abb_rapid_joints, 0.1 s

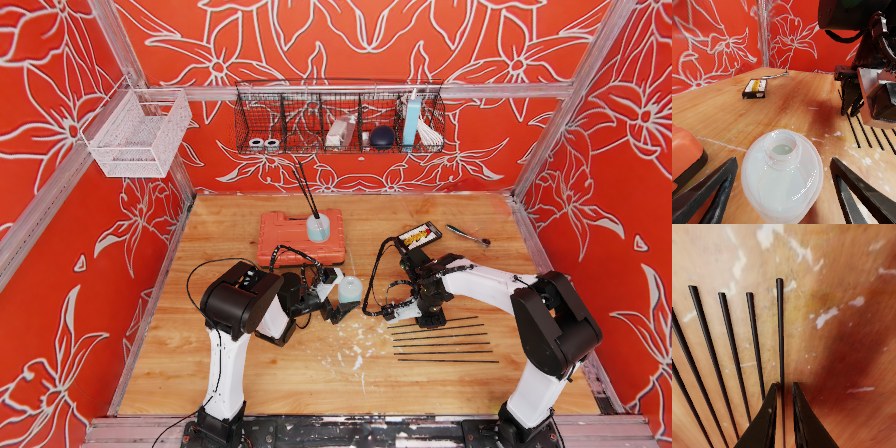R joints 29 103 63 -49 0 -67, 265 -156 13, 0 0 -100, 99 11 0, 16. L joints -23 121 33 74 43 10, 342 38 47, 40 -90 -18, -91 -41 1, 92. Camera -130 69 877, 65 0 -76, 0 -100 0
T_ROB_R: MoveAbsJ [29.4,103.0,62.6,-49.4,-0.1,-66.6], vmax, fine, tool0;
T_ROB_R: g_MoveTo 15.9;
T_ROB_L: MoveAbsJ [-23.3,121.4,33.4,73.7,43.1,10.1], vmax, fine, tool0;
T_ROB_L: g_MoveTo 91.7;

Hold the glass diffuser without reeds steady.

T_ROB_R: g_MoveTo 16.2;
T_ROB_L: MoveAbsJ [-23.2,123.3,34.4,74.2,43.1,10.0], vmax, fine, tool0;
T_ROB_L: g_MoveTo 92.8;
